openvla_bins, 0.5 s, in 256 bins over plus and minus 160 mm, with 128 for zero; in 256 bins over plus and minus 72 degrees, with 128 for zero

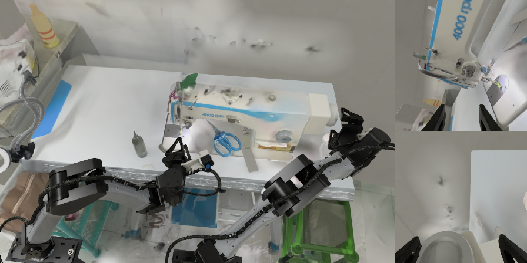R 480 -34 1011, 2 -66 75, -6 75 66, 93. L -52 42 967, 10 -82 57, 36 56 74, 42. Camera 931, 0 -56 -83

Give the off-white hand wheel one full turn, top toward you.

115 121 128 101 128 130 255 128 128 128 128 128 128 115
